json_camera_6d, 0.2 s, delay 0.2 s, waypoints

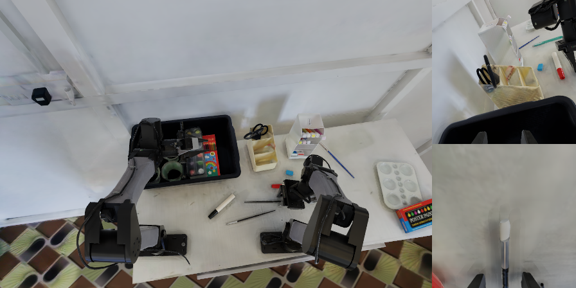R 250 216 888, -32 46 83, 1 87 -49, 31. L -38 6 783, 96 -7 26, 10 99 -11, 29. Camera 900, -2 -49 -87
{"right": {"position": [0.250, 0.216, 0.888], "rotation": [0.949, 0.143, 0.282, 0.012, 0.874, -0.486], "gripper": 0.031}, "left": {"position": [-0.038, 0.006, 0.783], "rotation": [0.251, -0.130, -0.959, 0.104, 0.989, -0.107], "gripper": 0.029}}

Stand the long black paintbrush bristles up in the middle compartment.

{"right": {"position": [0.252, 0.218, 0.891], "rotation": [0.948, 0.141, 0.284, 0.016, 0.874, -0.486], "gripper": 0.028}, "left": {"position": [-0.038, 0.006, 0.783], "rotation": [0.252, -0.127, -0.959, 0.101, 0.989, -0.105], "gripper": 0.029}}
